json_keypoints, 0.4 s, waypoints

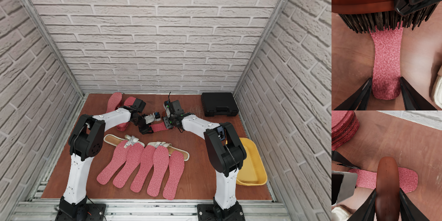R 460 -81 75, 55 27 -79, 41 -91 -2, 43. L 442 34 15, 16 -46 -87, -95 -30 -2, 56. Camera -52 -57 802, 63 -1 -78, 0 -100 1
{"right": {"points": [393.7, -113.4, 169.1, 447.4, -52.8, 75.1, 473.2, -109.9, 73.9]}, "left": {"points": [423.3, 89.3, 119.7, 406.0, 22.7, 14.2, 478.9, 45.6, 15.5]}}

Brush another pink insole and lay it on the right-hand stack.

{"right": {"points": [384.9, -93.2, 147.6, 444.5, -43.4, 52.9, 462.4, -88.3, 53.0]}, "left": {"points": [423.3, 89.3, 119.7, 411.3, 24.4, 14.3, 473.6, 44.0, 15.4]}}
